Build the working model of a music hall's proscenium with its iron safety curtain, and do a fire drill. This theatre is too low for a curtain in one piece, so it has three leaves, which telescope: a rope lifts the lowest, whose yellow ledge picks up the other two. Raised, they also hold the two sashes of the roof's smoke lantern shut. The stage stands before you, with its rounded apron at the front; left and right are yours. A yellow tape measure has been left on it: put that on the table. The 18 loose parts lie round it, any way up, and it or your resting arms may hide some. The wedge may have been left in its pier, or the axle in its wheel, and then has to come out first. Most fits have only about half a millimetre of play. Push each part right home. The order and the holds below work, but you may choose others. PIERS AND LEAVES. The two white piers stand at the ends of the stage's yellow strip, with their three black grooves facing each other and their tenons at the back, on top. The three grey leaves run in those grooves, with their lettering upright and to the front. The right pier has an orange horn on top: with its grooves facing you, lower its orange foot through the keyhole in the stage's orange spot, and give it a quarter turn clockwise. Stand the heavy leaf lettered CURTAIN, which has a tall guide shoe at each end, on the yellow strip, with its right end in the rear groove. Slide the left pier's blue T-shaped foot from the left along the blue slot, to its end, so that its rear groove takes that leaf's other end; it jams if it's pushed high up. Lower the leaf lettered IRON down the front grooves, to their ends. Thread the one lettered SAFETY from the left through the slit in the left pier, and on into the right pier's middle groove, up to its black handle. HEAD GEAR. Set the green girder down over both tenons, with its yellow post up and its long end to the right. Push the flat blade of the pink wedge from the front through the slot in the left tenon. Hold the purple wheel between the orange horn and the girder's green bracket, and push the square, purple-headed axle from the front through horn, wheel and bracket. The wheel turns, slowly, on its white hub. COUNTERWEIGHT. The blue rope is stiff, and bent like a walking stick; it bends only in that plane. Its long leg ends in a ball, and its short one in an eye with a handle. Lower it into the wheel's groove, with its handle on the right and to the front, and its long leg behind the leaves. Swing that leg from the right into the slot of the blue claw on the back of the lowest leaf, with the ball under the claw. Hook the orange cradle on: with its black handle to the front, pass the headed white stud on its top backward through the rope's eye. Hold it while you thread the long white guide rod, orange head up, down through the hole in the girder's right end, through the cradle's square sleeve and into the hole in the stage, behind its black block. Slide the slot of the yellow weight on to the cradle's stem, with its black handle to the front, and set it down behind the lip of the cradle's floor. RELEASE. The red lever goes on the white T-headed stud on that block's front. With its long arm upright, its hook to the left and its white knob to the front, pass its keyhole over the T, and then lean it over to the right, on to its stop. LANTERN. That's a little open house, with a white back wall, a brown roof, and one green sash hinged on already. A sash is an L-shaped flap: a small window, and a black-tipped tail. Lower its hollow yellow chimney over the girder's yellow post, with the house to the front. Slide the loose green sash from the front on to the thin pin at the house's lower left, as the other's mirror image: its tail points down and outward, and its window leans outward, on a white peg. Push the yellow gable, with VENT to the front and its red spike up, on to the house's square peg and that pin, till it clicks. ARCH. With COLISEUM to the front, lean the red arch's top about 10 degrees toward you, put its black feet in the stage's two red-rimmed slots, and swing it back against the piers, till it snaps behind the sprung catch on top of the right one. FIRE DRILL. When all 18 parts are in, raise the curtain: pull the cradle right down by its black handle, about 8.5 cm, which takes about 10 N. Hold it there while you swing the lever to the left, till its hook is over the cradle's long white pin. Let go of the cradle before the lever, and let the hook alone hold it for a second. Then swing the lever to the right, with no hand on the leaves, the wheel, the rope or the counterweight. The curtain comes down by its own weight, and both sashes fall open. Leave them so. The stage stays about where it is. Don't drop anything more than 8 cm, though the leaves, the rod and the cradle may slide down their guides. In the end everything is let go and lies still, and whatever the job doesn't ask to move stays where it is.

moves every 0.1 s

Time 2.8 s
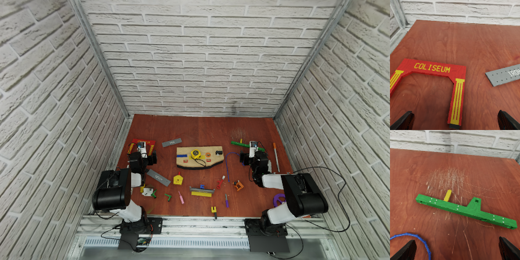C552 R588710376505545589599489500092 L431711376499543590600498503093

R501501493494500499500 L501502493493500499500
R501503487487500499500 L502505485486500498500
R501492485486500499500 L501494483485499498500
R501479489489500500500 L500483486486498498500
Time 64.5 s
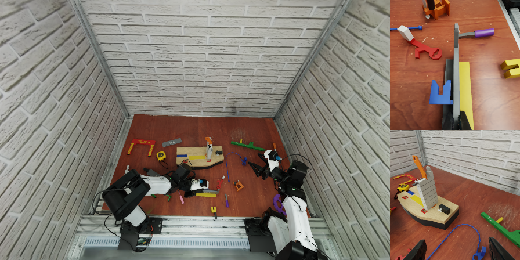C552 R578677345438522575577500564070 L515721318576565495493501400007

L501499499500501500494
L501499499500501500494
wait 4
L495494494496501503494
L489490488493502506494
L486481491494503505494
L485474495497505503494
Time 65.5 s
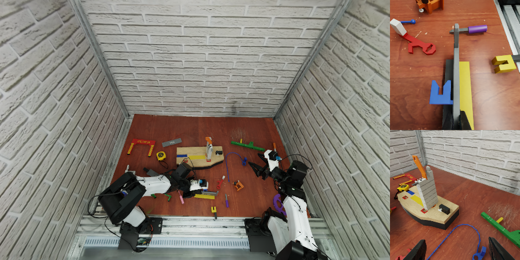C552 R578677345438522575577500564070 L513720316572569491492496400007

L484466514500504499494
L484459529503504494494
L487457539505504490494
L491458539506504488494
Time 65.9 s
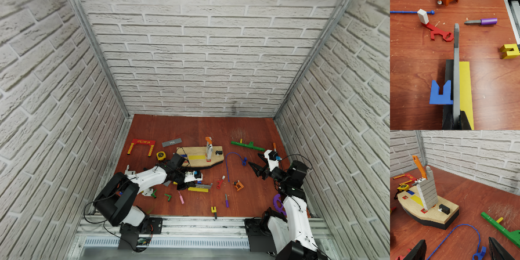C552 R578677345438522575577500564070 L504713326569572492495494400007

L493463535505505489494
L498472523503505490494
L497475524503504491494
L496475528503503490494
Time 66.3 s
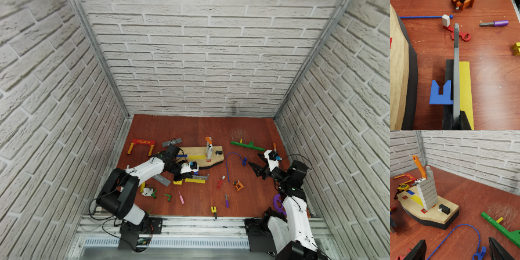C552 R578677345438522575577500564070 L500709334570571494495496400007

L494474537504501490494
L497474533505501490494
L498476533504501490494
L498479534503500490494
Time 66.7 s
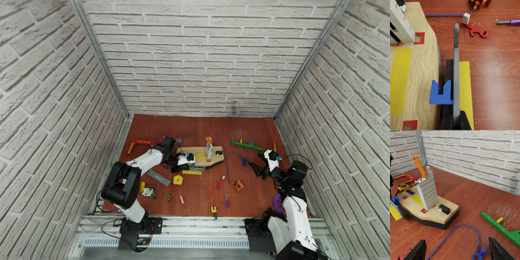C552 R578677345438522575577500564070 L496707347570571497498497400007

L496481541502499490494
L498481533503499491494
L497483543508497493494
L496485552513495495494
